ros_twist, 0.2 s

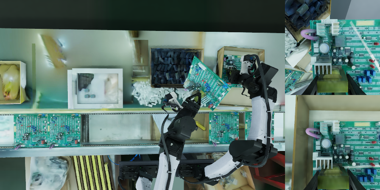R 548 -344 64, 46 -1 -89, -5 -100 -1, 43. L 418 -83 224, 69 -63 -36, 53 8 85, 43. Camera 444 189 896, -2 -5 -100, -1 -100 5

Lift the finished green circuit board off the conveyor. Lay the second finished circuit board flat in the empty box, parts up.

right_twist: {linear: {x: -0.001, y: 0.002, z: -0.034}, angular: {x: 0.00, y: 0.00, z: 0.00}}
right_gripper: {position: 0.000}
left_twist: {linear: {x: 0.000, y: 0.000, z: 0.000}, angular: {x: 0.00, y: 0.00, z: 0.00}}
left_gripper: {position: 0.000}
